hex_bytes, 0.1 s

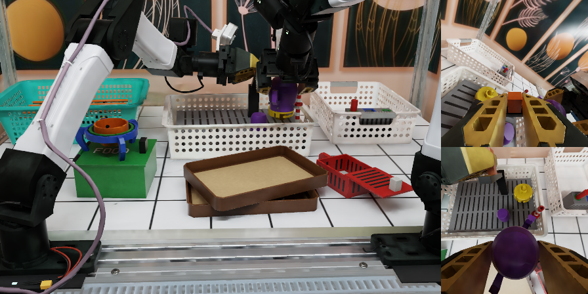R 129 241 926, -4 77 64, 100 1 4, 62. L 81 226 1062, 100 7 2, 6 -60 -79, 18. Camera 403, 0 37 93, 100 0 0

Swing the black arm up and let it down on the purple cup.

8008008008008008007CB8367EB7FC7EB7FF721DCB
